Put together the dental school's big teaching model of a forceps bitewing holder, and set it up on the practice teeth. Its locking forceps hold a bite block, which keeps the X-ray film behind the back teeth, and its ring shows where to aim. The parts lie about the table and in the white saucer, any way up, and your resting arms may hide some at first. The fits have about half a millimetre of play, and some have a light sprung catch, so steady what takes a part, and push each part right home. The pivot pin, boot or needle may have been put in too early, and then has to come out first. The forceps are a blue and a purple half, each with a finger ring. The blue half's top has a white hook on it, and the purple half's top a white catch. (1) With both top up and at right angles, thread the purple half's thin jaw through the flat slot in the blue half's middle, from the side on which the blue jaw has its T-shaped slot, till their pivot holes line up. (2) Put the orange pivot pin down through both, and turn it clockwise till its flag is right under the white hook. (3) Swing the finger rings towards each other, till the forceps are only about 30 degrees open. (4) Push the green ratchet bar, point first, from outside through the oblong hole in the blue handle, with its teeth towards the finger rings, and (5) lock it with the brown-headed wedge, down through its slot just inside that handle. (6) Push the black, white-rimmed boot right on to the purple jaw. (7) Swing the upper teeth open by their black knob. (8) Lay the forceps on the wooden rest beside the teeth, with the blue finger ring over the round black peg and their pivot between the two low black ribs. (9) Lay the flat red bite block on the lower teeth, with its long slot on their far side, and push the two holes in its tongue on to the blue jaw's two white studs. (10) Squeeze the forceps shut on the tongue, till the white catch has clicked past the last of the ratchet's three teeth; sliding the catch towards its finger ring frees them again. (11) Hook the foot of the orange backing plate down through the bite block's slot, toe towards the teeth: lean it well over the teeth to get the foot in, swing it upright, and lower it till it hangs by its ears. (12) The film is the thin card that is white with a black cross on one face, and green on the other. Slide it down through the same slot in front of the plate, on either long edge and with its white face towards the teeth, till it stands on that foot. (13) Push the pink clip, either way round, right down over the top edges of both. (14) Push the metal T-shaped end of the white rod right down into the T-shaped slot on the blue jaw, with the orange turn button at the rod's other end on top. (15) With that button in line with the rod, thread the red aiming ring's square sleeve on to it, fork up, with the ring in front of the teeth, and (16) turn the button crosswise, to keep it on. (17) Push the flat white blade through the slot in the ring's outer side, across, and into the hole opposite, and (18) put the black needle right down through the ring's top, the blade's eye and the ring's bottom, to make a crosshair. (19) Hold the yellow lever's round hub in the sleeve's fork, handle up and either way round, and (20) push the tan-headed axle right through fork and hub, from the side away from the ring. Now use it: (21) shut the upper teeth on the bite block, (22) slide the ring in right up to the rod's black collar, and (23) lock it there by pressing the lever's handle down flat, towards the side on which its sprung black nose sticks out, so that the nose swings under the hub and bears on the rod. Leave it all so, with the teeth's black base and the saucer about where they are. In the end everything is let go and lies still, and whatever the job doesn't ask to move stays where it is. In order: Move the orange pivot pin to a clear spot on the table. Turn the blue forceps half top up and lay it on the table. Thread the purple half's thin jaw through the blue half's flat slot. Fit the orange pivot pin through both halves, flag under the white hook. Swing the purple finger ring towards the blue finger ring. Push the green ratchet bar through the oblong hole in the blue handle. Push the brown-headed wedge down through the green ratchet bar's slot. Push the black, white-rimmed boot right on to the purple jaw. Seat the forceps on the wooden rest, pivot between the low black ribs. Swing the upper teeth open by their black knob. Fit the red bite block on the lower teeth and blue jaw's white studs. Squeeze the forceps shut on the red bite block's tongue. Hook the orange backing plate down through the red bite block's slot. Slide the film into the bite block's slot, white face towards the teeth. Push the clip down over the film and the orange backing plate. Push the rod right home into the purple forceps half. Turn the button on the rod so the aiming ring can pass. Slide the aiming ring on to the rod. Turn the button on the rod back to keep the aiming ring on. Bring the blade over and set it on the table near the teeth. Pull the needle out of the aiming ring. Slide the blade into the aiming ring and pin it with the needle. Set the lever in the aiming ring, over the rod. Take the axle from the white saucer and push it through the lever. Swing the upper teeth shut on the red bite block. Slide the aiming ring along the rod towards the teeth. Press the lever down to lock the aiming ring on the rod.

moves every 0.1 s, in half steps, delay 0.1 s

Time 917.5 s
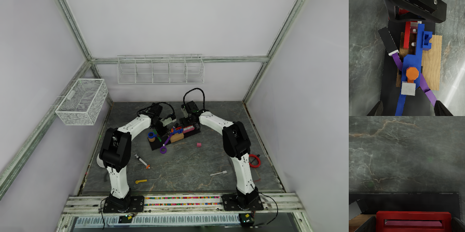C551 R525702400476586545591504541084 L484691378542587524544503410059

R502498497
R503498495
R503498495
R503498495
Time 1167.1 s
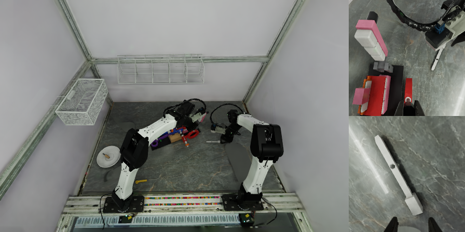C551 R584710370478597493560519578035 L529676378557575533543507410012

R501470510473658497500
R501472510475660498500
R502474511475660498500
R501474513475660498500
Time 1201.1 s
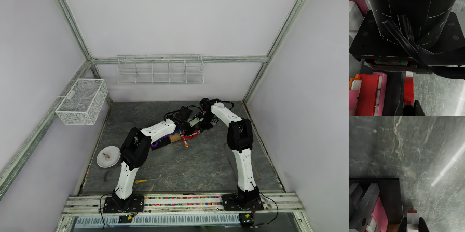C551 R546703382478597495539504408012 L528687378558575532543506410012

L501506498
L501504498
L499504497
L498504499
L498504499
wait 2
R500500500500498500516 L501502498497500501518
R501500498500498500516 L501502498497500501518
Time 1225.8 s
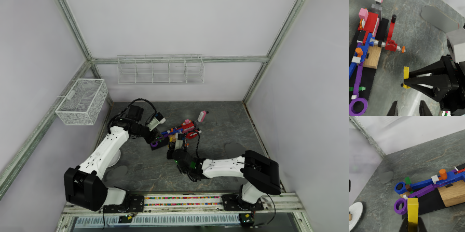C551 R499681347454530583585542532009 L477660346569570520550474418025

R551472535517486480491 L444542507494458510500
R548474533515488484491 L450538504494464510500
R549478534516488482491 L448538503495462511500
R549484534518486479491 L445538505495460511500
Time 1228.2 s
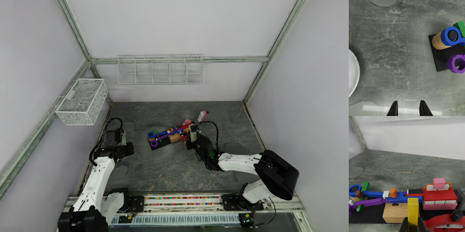C551 R523679362455529585589509544009 L433684336503586552596484521025

L408542498495438516500
L410546497495438516500
L409546494493440515500
L411546490493440515500
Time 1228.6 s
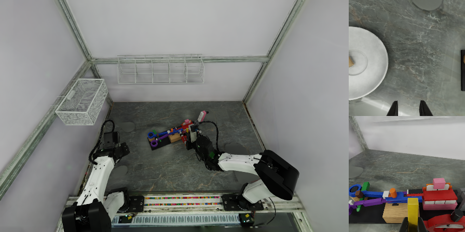C551 R523679362455529585589509544009 L423689335486587547588489546025

L411546490493440515500
L434536491496456514500
L440532490496460514500
L443528489496462514500
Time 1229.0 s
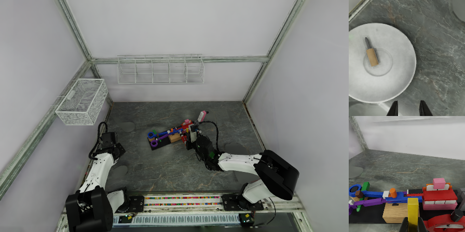C551 R523679362455529585589509544009 L416694334474588540577493564025

L441532488494460513500
L454528487495468511500
L458524487495472511500
L460520489495474511500
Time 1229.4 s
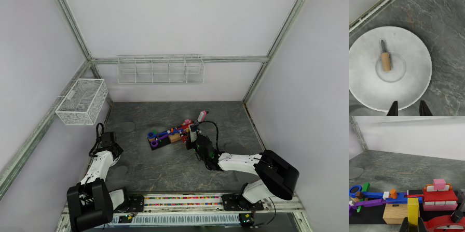C551 R523679363455528585589510544009 L412696334468588535568496573025

L461524487494476510500
L464522486495478511500
L467516488495480511500
L469516489495480511500
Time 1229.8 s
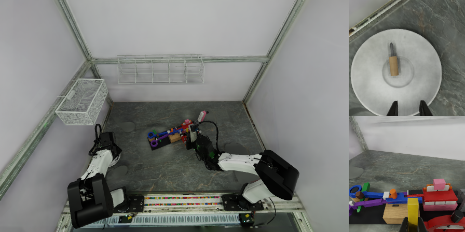C551 R523679363455528585589510544009 L409698334464588531563497578025

L468520487494480510500
L470518488494482510500
L473512490496484509500
L479508491496488509500
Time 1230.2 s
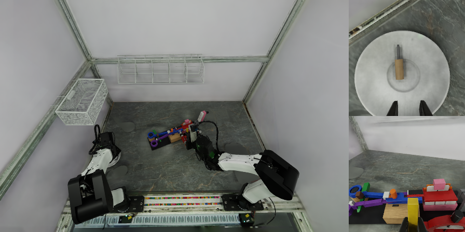C551 R523679363455528585589510544009 L407700333463589528559499581025

L481506493496490509500
L482506491496490509500
L482506491496490509500
L485504493497492508500
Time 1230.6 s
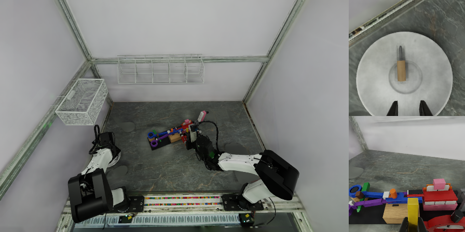C551 R523679363455528585589510544009 L406700333461588527557501582025

L490504494498494506500
L496504495
L499506494
L503506495
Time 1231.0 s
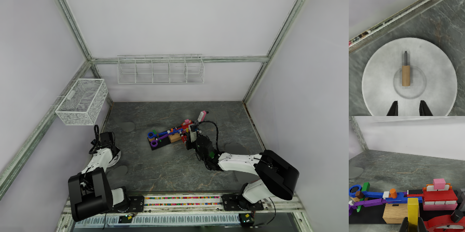C551 R523679362455528585589510544009 L405700333457587526554502584025

L505506496
L504504498
L504502498
L503502499
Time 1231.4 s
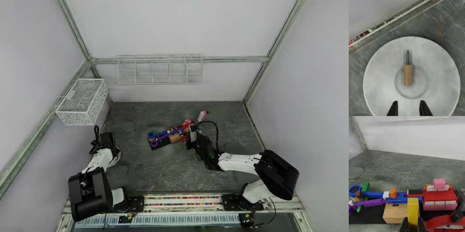C551 R523679362455528585589510544009 L405701332457587525554503584025

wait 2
L492514509502500501500
L485524516504500505500
L480528523507500507500
L480516523509500508500
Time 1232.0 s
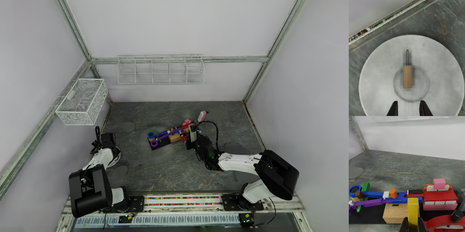C551 R523679362455528585589510544009 L405705333457587524554503584025

L479508522509500508500
L479506518506502506500
L484512511
L487512506
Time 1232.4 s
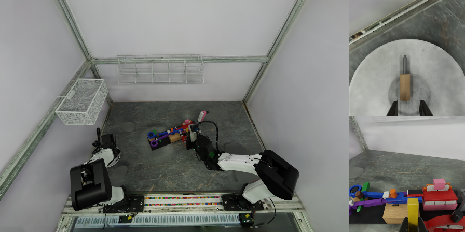C551 R523679362455528585589510544009 L403708335456586526554502584025

L491508506
L490508505499502502500
L490510505
L491508503
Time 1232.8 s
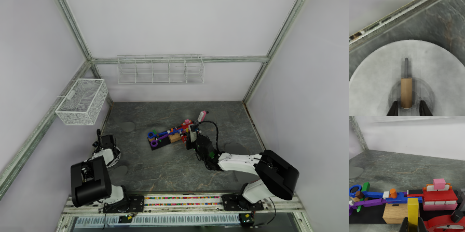C551 R523679362455528585589510544009 L402710335455586525554503584025

L492502505
L495500504
L496500502
hold
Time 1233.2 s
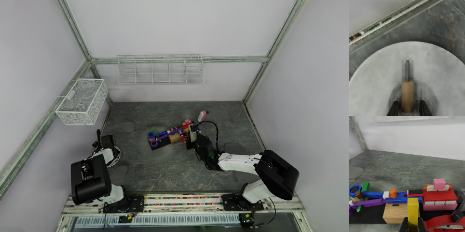C551 R523679362455528585589510544009 L401710335455586525554503584025

hold
hold
hold
hold
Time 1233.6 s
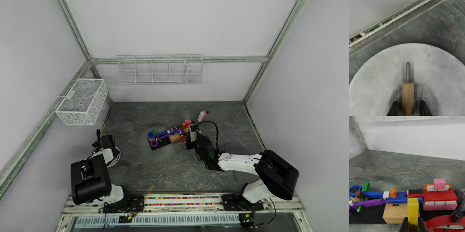C551 R523679362455528585589510544009 L401710335455585525554504584025

hold
L502502501501500498480
L502502501501498498480
L502500501500498500491
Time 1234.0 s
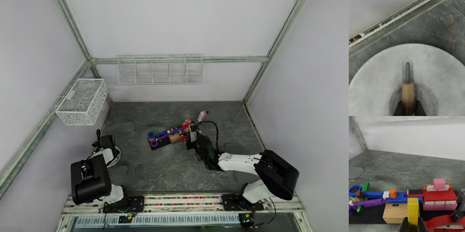C551 R523679362455528585589510544009 L401710335455585526554504584012

L503500499498500499495
L503500499498500499495
L503500499498500499495
R490514520501500503491 L506478483495504497490
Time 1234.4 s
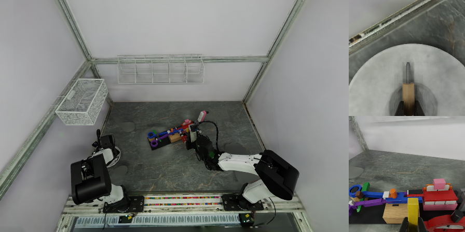C551 R523679362455528585589510544009 L401710335455585526554504584012

R479526541504500505491 L512456467493508493490
R479536541502500504491 L525452461492516490490
R487536527 L529452469498522489490
R493522515502498504491 L538466474497528486490
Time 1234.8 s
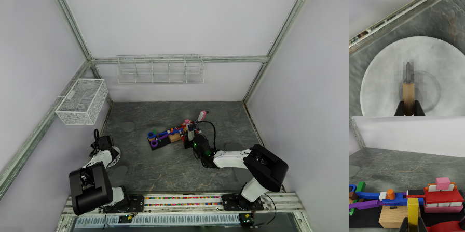C551 R520686367456531584590509543009 L403705331459587526558503581012

R494518513 L542474475495532485490
R498518511 L546480477494534484490
R498512506 L549484479494534484490
R501504503 L550486482494534484490
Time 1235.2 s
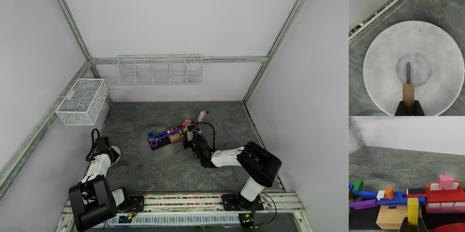C551 R519688368455529584589510544009 L408701327470591530569499572012

L550484485495532485490
R502504501 L558474492499538483490
R502506501 L566466497502544482490
R504508500 L572462503504550479490
